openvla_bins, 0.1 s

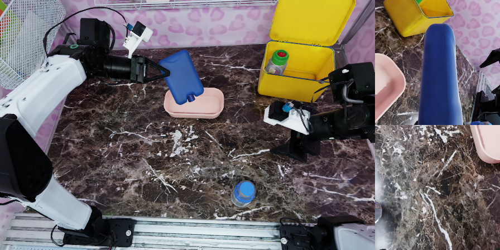R 224 24 542, -53 19 83, 26 -89 37, 81. L -63 -140 587, 95 5 29, 28 21 -94, 25. Camera 699, -8 -46 -88

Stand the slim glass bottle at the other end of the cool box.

125 136 124 127 124 119 225 128 128 128 128 128 128 0
